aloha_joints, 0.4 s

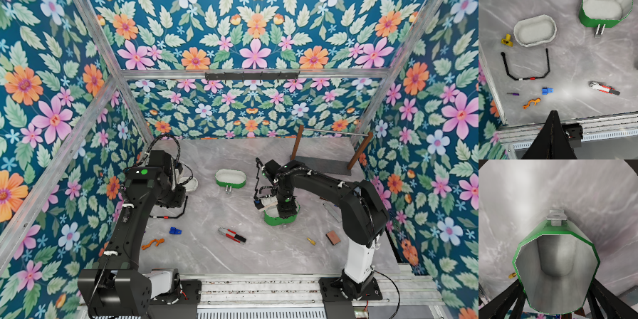R joints 36 109 83 -65 1 -63, 279 -104 76, -4 -4 -100, 98 17 -4, 78. L joints 0 73 73 -75 3 9, 252 294 205, 25 -5 -97, -17 -99 0, 0. Camera -114 71 888, 63 0 -78, -2 -100 -1
[-0.005, 1.276, 1.268, -1.301, 0.049, 0.150, 0.00, 0.632, 1.903, 1.444, -1.142, 0.011, -1.107, 0.83]

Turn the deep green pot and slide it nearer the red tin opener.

[-0.005, 1.276, 1.267, -1.301, 0.049, 0.150, 0.00, 0.693, 1.916, 1.478, -1.112, 0.006, -0.790, 0.39]
